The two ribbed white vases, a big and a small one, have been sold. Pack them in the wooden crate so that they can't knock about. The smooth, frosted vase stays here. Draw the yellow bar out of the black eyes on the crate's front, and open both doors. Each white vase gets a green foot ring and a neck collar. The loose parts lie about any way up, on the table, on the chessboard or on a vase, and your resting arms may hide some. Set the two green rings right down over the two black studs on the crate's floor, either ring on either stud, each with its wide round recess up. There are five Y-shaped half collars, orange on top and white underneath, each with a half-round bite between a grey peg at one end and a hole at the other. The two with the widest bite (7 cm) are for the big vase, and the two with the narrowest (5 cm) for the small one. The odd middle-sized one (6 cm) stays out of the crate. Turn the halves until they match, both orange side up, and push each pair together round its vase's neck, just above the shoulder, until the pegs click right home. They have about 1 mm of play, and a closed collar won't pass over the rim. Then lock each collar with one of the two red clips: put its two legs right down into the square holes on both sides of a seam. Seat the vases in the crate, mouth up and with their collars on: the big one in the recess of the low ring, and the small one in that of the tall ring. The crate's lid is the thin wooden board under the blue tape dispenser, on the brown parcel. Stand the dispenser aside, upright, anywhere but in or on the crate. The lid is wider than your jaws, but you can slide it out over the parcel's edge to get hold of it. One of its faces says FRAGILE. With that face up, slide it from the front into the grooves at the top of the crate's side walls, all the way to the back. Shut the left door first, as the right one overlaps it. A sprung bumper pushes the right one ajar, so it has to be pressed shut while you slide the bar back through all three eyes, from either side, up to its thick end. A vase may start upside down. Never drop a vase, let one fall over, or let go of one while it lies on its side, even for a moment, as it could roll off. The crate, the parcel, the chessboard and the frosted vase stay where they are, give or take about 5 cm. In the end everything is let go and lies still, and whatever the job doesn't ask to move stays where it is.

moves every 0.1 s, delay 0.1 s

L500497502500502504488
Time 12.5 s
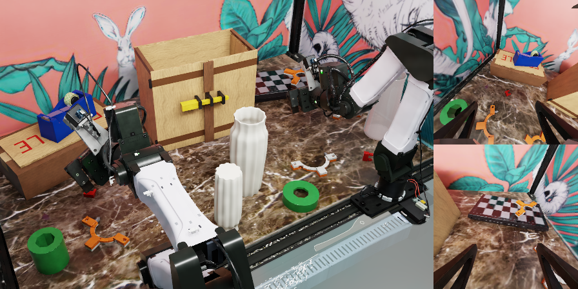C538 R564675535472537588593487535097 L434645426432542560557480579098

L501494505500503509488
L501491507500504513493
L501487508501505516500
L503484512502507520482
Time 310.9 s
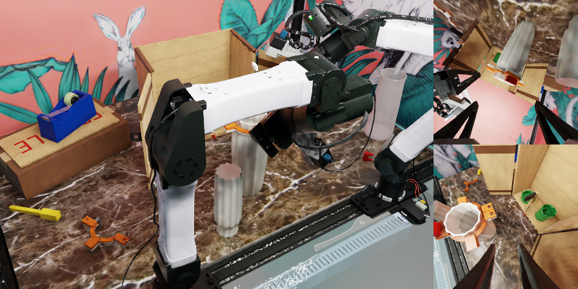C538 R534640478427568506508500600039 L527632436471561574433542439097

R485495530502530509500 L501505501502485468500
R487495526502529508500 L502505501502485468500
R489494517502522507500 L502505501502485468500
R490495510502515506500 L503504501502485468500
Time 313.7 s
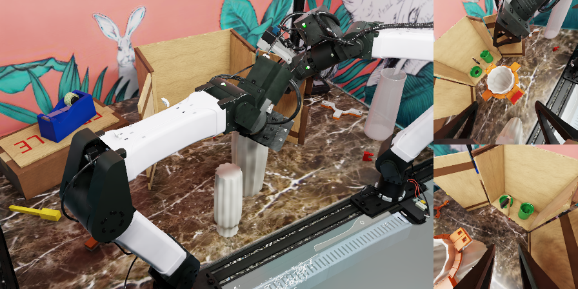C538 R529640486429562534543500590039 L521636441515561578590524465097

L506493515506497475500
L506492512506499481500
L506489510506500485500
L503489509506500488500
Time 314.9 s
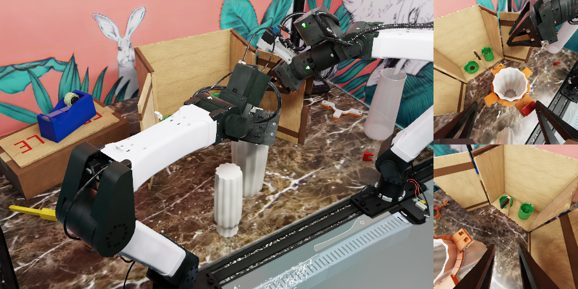C538 R529640486429562534543500590039 L516640446517557580597506476097

L506489504506502493500
L505489504506502493500
L505489504506502493500
L505489504506502493500
L506488504506502493500
L506488504506502493500
L505489504506502493500
L505489504506502493500
L506489504506502493500
L505488504506502493500
L505488504506502493500
L505488504506502493500
L506488504506502493500
L506489504506502493500
L505489504505502494500
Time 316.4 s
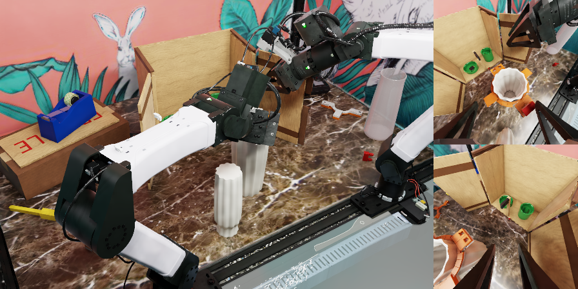C538 R529640486429562534543500590039 L516639446518556581597505475097

L505490504504501495500
L504491504504501495500
L504491504504501495500
L505491504504501495500
L505491504504501495500
L505491504504501495500
L505491504504501495500
L505491504504501495500
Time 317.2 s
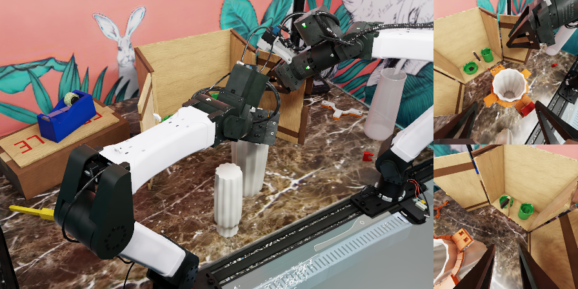C538 R529640486429562534543500590039 L517639446518556581597504475097

L504492504504501496500
L503493503504501496500
L503493503503501496500
L503494503503501497500
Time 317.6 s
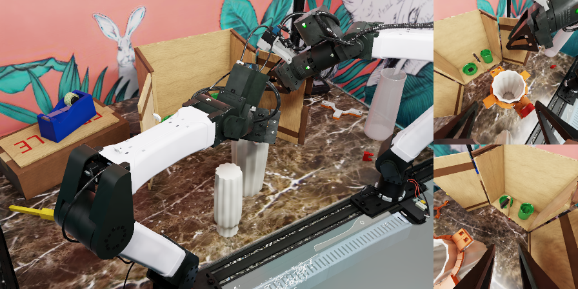C538 R529640486429562534543500590039 L517639447519555582597503475097

L503494503503501497500
L508497512504503497500
L513501521506504497500
L514506526505504498500
L513509525504505499500
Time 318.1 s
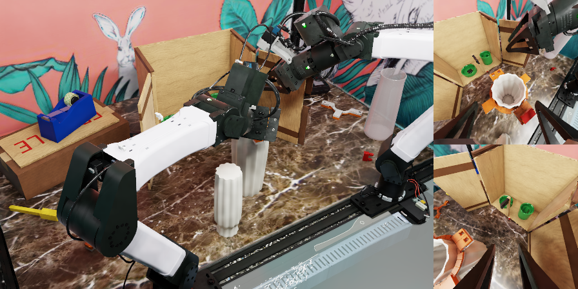C538 R529640486429562534543500590039 L518640450520554582597502475097

L511505522504504499500
L509502520505503498500
L508501514504503499500
L506501512504503499500
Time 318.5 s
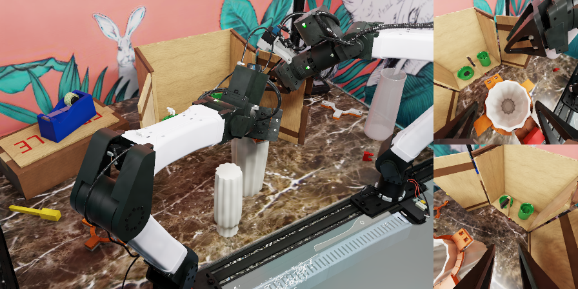C538 R529640486429562534543500590039 L520643455520554582597503474097

L506500511504502499500
L505500511503502499500
L506502510503502499500
L505501510503502499500
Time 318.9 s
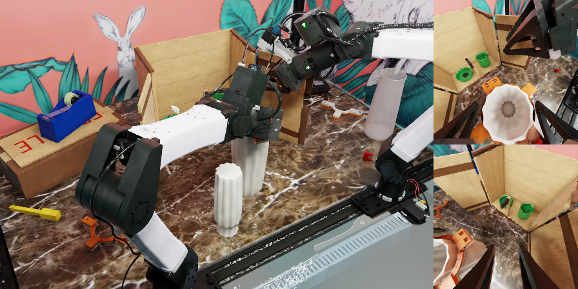C538 R529640486429562534543500590039 L520645458521554582596503474097

L505500509503502499500
L502498506502500497500
L500496502501499496500
L500495502502499496500
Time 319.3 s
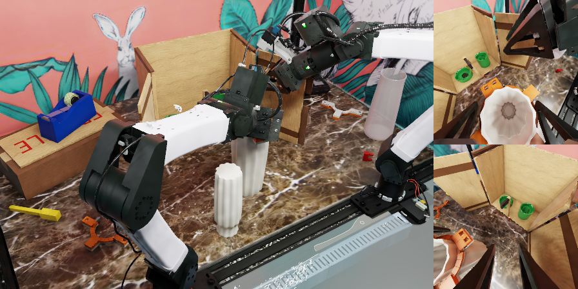C538 R529640486429562534543500590039 L521646459520554582596503474097

L500495502502500497500
L500495502502500498500
L500495501502500498500
L501495501502500498500
L501495501502500498500
L501495501
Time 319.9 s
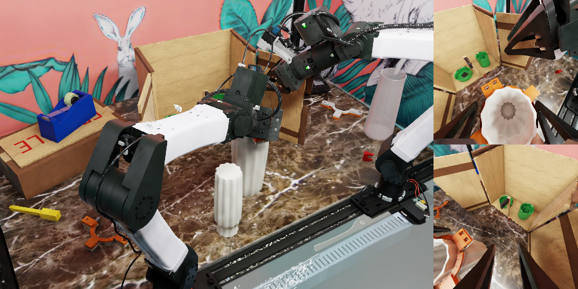C538 R529640486429562534543500590039 L520646459520554582597502475097

L501495501
L501495501
L501495501
L501495501
L501495501
L501495501
L501493502503501497500
L502491502504501496500
L501495501502501498500
L500502500500500500500
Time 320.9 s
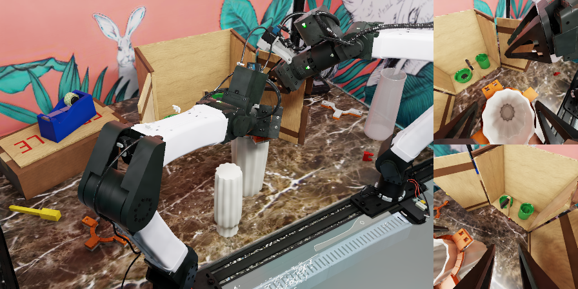C538 R529640486429562534543500590039 L521644459521551583597501475097

L500505500
L500504500
L500505500
L500504500
L500505500
L500505500
L500505500
L500504500
L500505500
L500504500
L500504500
L500504500
L500504500
L499505500498500501462
L499506499498500502462
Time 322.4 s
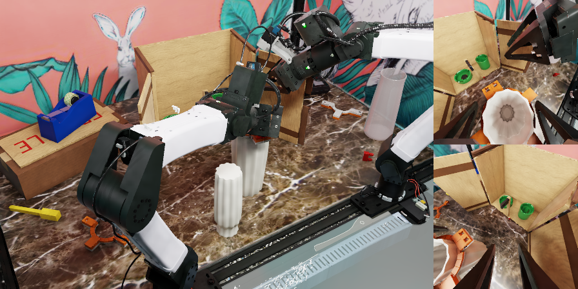C538 R529640486429562534543500590039 L521644459522551583597500475089

L498501498497500502478
L498495497496501503485
L498486497496501503485
L499478498497501502485
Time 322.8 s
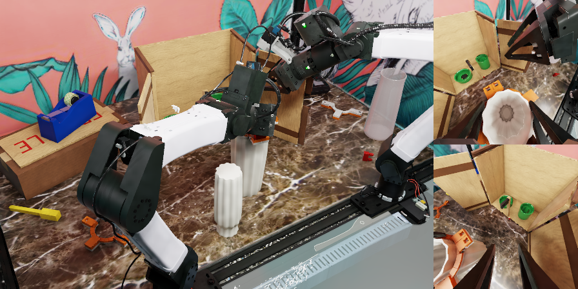C538 R529640486429562534543500590039 L520643459521552583597500475075

L501473501
L503470505502501499490
L503479505503500499490
L503487504504500498490
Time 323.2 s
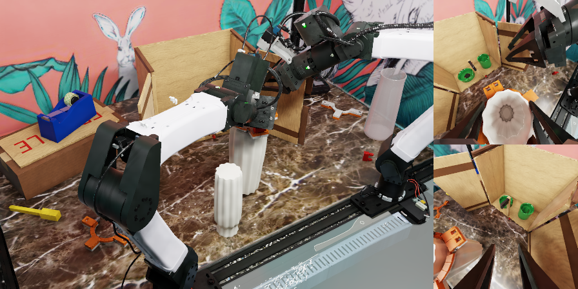C538 R529640486429562534543500590039 L520639458520555581597501475075

L502491503503500498490
L502491504503500498490
L502491504503500499490
L502491503503501499490
L502491504503501499490
L502491504503500498490
L503491504503500498490
L502491503503500498490
L502491503503501499490
L502491503503501499490
L502491504503500499490
L502491503503500498490
L502491503503500498490
L499491505502496499490
L496492506502492499490
L492492508501488500490
L489490509501485500490
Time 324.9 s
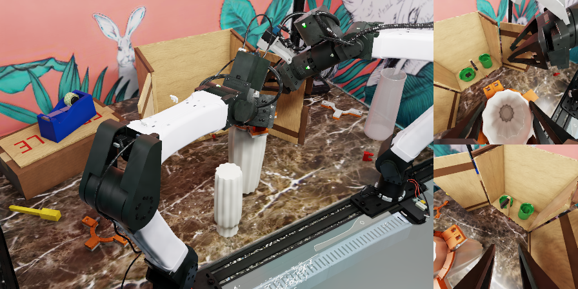C538 R529640486429562534543500590039 L519639459517556581598501478075

L480483514502480500490
L471477520504476499490
L462473525504474499490
L456473527504473500490
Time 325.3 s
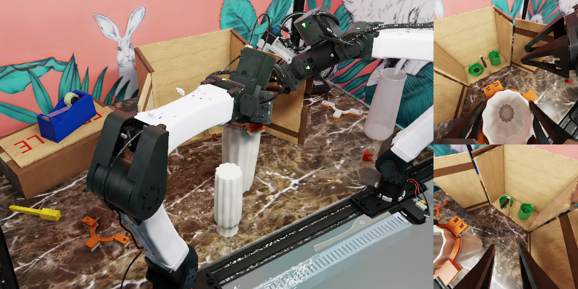C538 R529640486429562534543500590039 L515639462503557582600502494075

L462477521504478500490
L463479519503479501490
L462480519502479501490
L464479520502480501490
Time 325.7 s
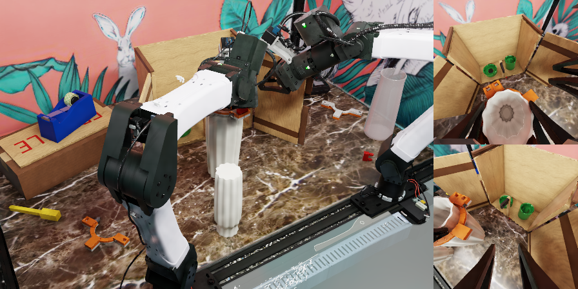C538 R529640486429562534543500590039 L504635469486557581599502516075

L460478520503478501490
L460480518503477502490
L464482515503480502490
L468482514503480502490
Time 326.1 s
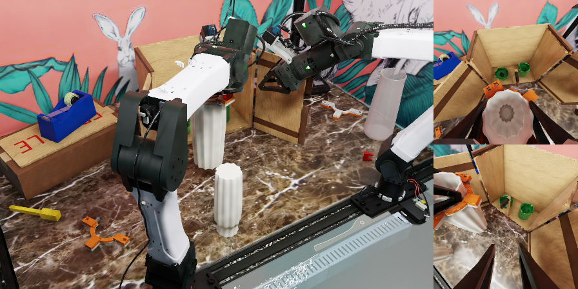C538 R529640486429562534543500590039 L492631476468556576593502537075

L472482512502481502490
L475481513503482502490
L480484513503485502490
L484487510503489502490
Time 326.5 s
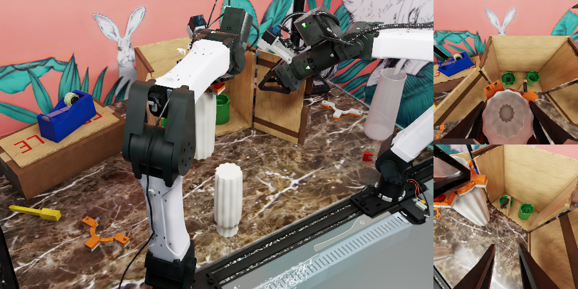C538 R529640486429562534543500590039 L487629481458556572587502549075

L488488509502491502490
L490488509503493501490
L490488509503494502490
L489489508503496502490
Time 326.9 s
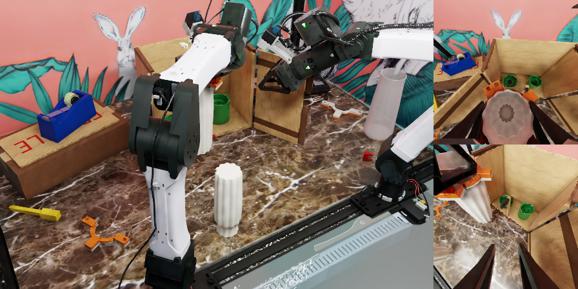C538 R529640486429562534543500590039 L485628484455556569584501554075

L488489508503497502490
L489488508503497502490
L492487508503498502490
L496487507503499502490
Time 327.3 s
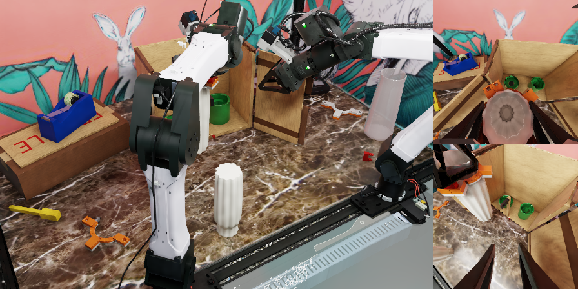C538 R529640486429562534543500590039 L483629485453556568583502556075

L497488506503499502490
L497488505503499501490
L497488505503499501490
L497488505503499501490
L497488505503499501490
L497488505503499501490
L497489505503499501490
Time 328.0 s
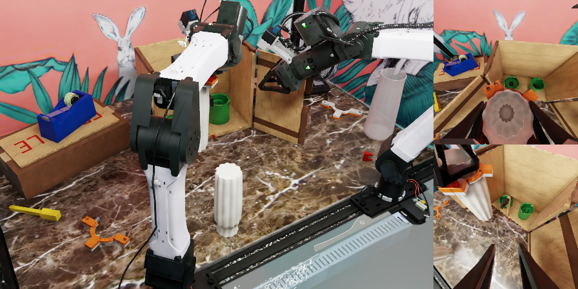C538 R529640486429562534543500590039 L483628485453556568583502556075

L497490504503499502490
L497495502
L498496501
L498497501
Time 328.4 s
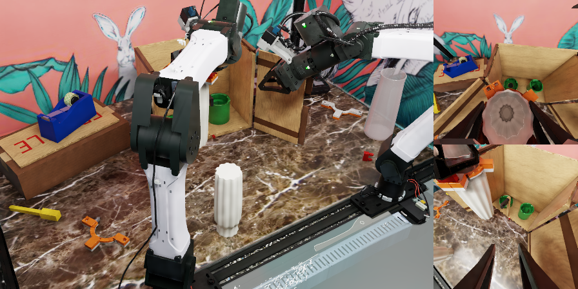C538 R529640486429562534543500590039 L483626486453555569583501556075

L497497501
L497497501
L497497501
L497497501
L497497501
L498497501
L498498500
L498498500
L498498500
L498498501
L498498500
L498498500
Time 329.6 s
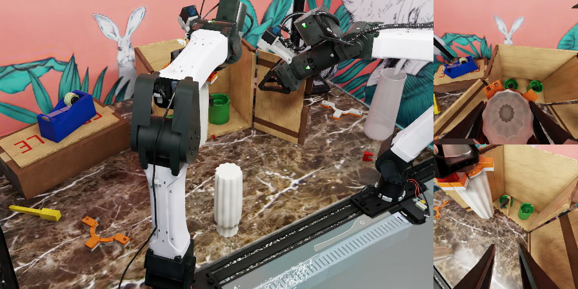C538 R529640486429562534543500590039 L482626486452554569583501556075

L499499500
L499499500
hold
hold
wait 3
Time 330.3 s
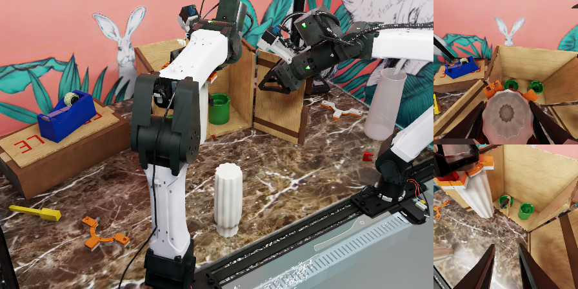C538 R529640486429562534543500590039 L482626486452553569582501557075

hold
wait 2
L500501509500501499490
L499502517502501499490
L497504524
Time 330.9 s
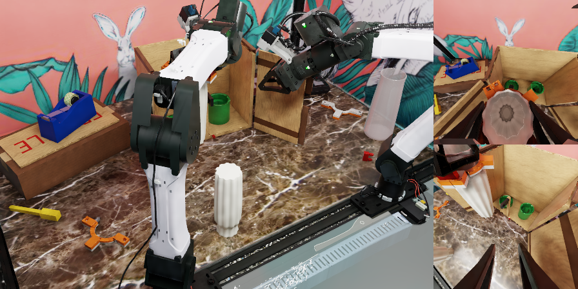C538 R529640486429562534543500590039 L482626487451553569582502557075

L495504527502502499490
L494501530502502498490
L493499531502503498490
L493497533502503497490
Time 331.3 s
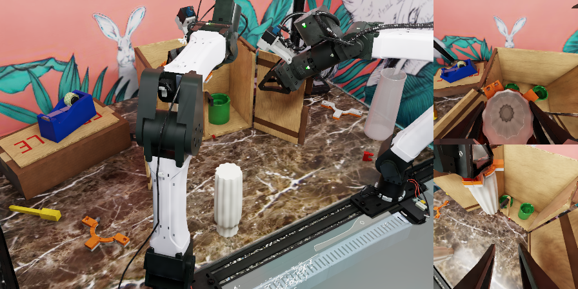C538 R529640486429562534543500590039 L479629495449552568581503558075

L492498533502503497490
L492500532500503497490
L491503530498503498490
L492502529499503498490
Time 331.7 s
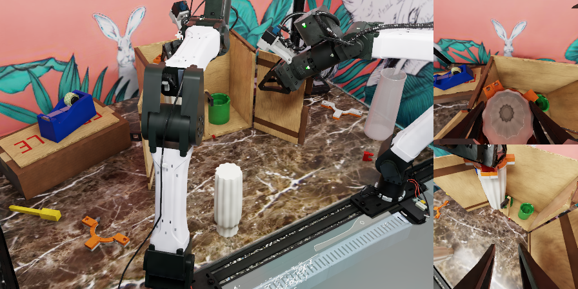C538 R529640486429562534543500590039 L475630504449552569581503559075

L493503526499504498490
L496503518499504498490
L498503514499504497490
L498502513499503497490
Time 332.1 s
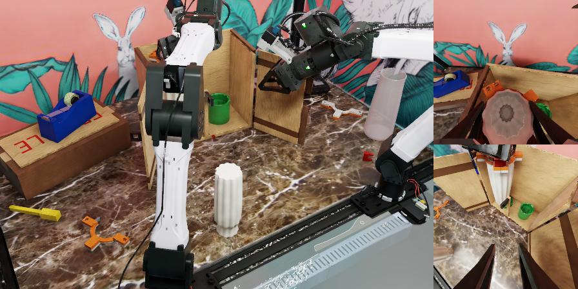C538 R529640486429562534543500590039 L471631512449552568581503559075

L497499513500503497490
L496500512501503497490
L497501508500503498490
L499503507500503498490
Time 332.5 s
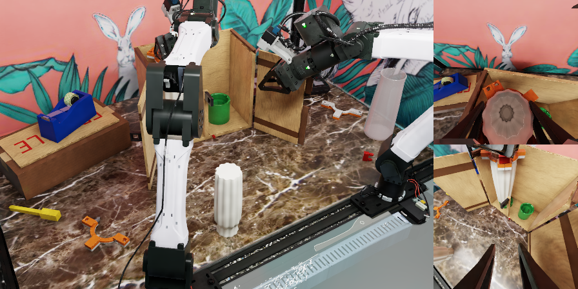C538 R529640486429562534543500590039 L469631515449552569581502559075

L501505507500503498490
L502506508501503497490
L502505507501503497490
L501504507502502497490
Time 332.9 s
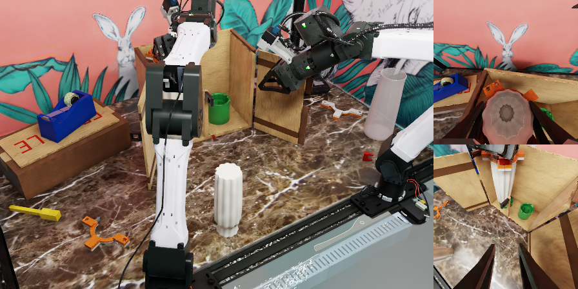C538 R529640486429562534543500590039 L468632516449552569581503558075

L500504507502502498490
L500505507501502498490
L501506506501503498490
L501507504500503498490
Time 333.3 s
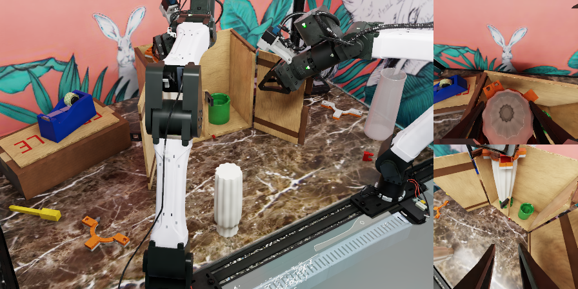C538 R529640486429562534543500590039 L468631517449550570581501559075

L502507504500503498490
L503505503500503497490
L503504503500502497490
L502504503500502497490
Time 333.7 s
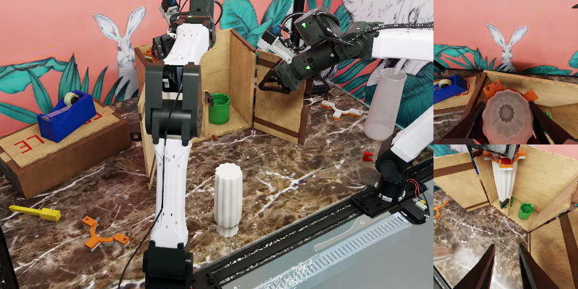C538 R529640486429562534543500590039 L468632517449550570581502558075

L503503503500502497490
L502503503500502497490
L502503503500502497490
L502503503500502497490
L502504503500502497490
L502503503500502497490
L502503503500502498490
L502503503
L502502502
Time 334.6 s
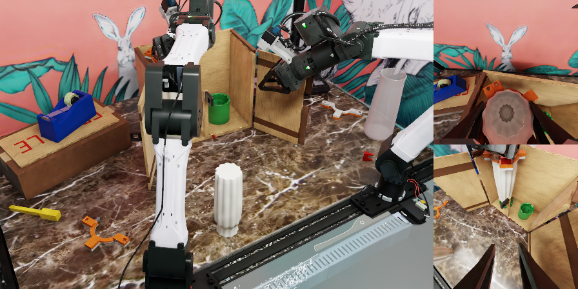C538 R529640486429562534543500590039 L468632517449550570581501558075

L502503502
L503503503
L504502503501502498490
L504502503501502498490
L505502503501502498490
L504503502501502498490
L505504502501502498490
L505506502
L504506502
L504504502
L504502502
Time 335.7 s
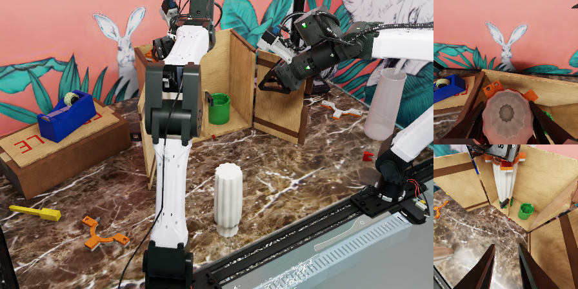C538 R529640486429562534543500590039 L468634517449551570581502558075

L504500502
L504501502
L504500501
L503500501
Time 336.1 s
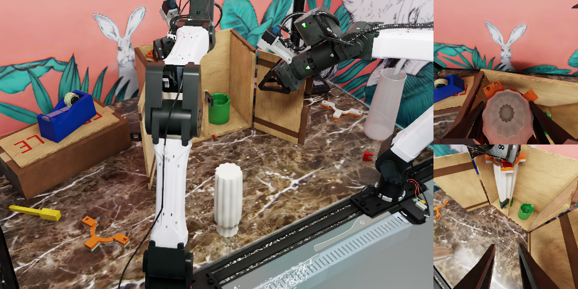C538 R529640486429562534543500590039 L468634518450550570582501558075

L503500500
L503500500
L503500500
L503500500
L503500500
L503499500
L502498500
L502497500
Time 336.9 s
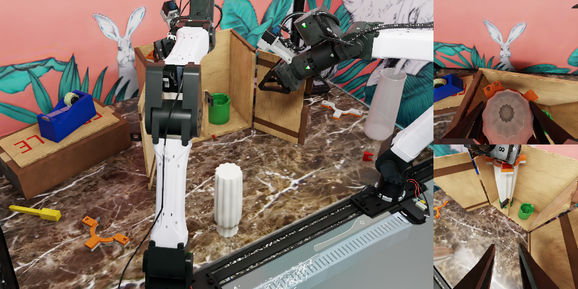C538 R529640486429562534543500590039 L469635518451551570582501557075

L501497500
L502495499
L502493498
L502492498
L502491498502500499490
L501491497
L499492497503501498490
L499490495503500498490
L501487492504501498490
L503484493504499498490
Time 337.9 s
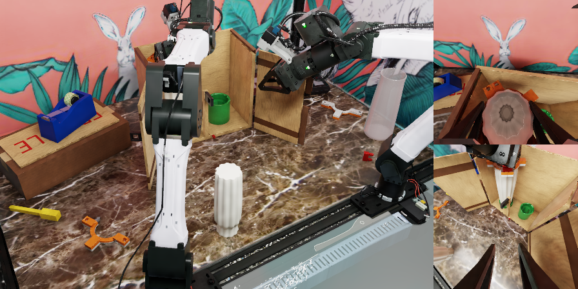C538 R529640486429562534543500590039 L469637518451552570583501556075

L505485494504499499490
L505489498503499499490
L503492502501498500490
L502493504
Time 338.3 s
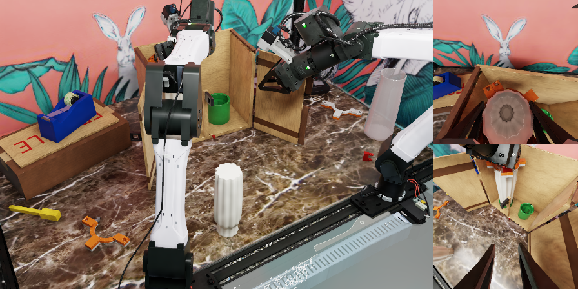C538 R529640486429562534543500590039 L469637518452552571582499557075

L499493505502499500490
L497498502501500500490
L495501500500501500490
L496495497501501499490
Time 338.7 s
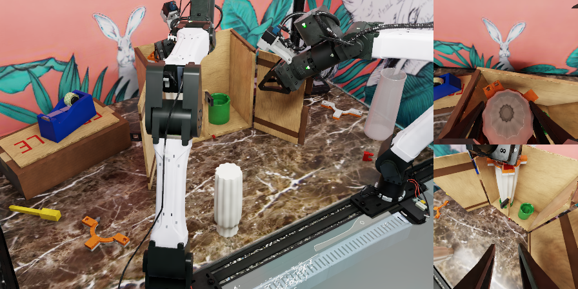C538 R529640486429562534543500590039 L469635518451551571582499557075

L496490493502501499490
L499492494
L503495496501500499490
L503491497503500499490
